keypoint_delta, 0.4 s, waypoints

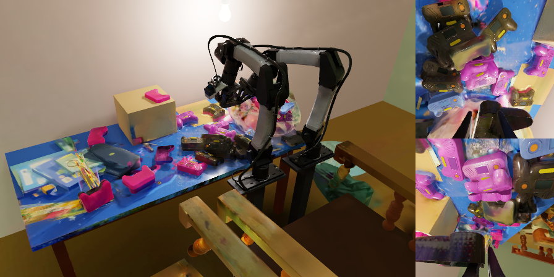R 138 661 1303, -56 82 -11, 53 25 -81, 8. L 61 627 1247, -21 97 13, -67 -24 70, 25. Camera 864, 0 55 84, 100 0 0

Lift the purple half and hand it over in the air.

R610510467513509500502503512 L412520464540501535498502503
